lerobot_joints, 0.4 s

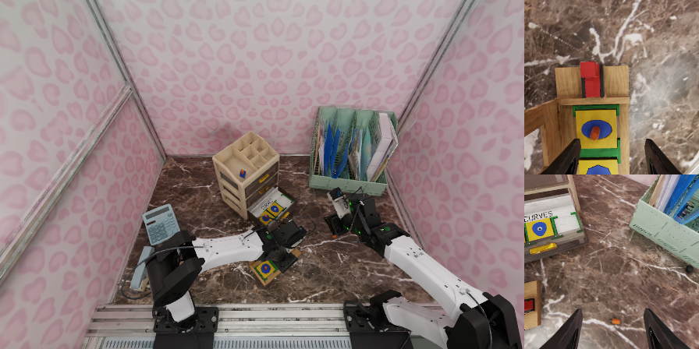R joints 20 63 40 -23 1 -7, 300 -199 151, 67 23 -71, 41 -91 9, 63. L joints -61 97 62 -35 -2 -8, 183 -14 68, 19 -28 -94, -79 -61 2, 62. Camera -117 55 887, 64 1 -77, 0 -100 -1
{"right_j1.pos": 20.4, "right_j2.pos": 63.0, "right_j3.pos": 40.4, "right_j4.pos": -22.8, "right_j5.pos": 0.8, "right_j6.pos": -7.3, "right_grip.pos": 66, "left_j1.pos": -60.8, "left_j2.pos": 97.1, "left_j3.pos": 61.8, "left_j4.pos": -35.1, "left_j5.pos": -2.1, "left_j6.pos": -8.2, "left_grip.pos": 64}

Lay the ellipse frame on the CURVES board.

{"right_j1.pos": 20.4, "right_j2.pos": 63.0, "right_j3.pos": 40.4, "right_j4.pos": -22.8, "right_j5.pos": 0.8, "right_j6.pos": -7.3, "right_grip.pos": 67, "left_j1.pos": -60.1, "left_j2.pos": 98.3, "left_j3.pos": 60.4, "left_j4.pos": -33.6, "left_j5.pos": -1.9, "left_j6.pos": -7.3, "left_grip.pos": 65}
